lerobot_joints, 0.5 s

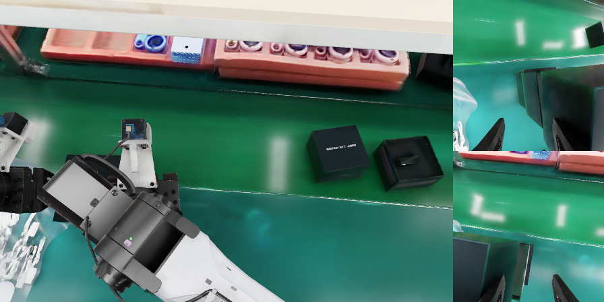R joints 61 101 103 -62 30 44, 279 99 256, 64 14 -75, 16 -99 -4, 51. L joints 28 80 77 -77 34 27, 273 268 218, 40 -43 -81, -13 -90 41, 52. Camera 85 -41 769, 45 4 -89, 9 -100 0
{"right_j1.pos": 61.2, "right_j2.pos": 101.0, "right_j3.pos": 102.9, "right_j4.pos": -62.1, "right_j5.pos": 29.7, "right_j6.pos": 44.2, "right_grip.pos": 54, "left_j1.pos": 28.0, "left_j2.pos": 79.7, "left_j3.pos": 76.9, "left_j4.pos": -76.9, "left_j5.pos": 34.4, "left_j6.pos": 26.8, "left_grip.pos": 55}

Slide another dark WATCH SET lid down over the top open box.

{"right_j1.pos": 63.9, "right_j2.pos": 101.3, "right_j3.pos": 99.8, "right_j4.pos": -57.5, "right_j5.pos": 27.3, "right_j6.pos": 46.9, "right_grip.pos": 55, "left_j1.pos": 26.8, "left_j2.pos": 77.7, "left_j3.pos": 72.9, "left_j4.pos": -77.9, "left_j5.pos": 43.2, "left_j6.pos": 27.9, "left_grip.pos": 55}
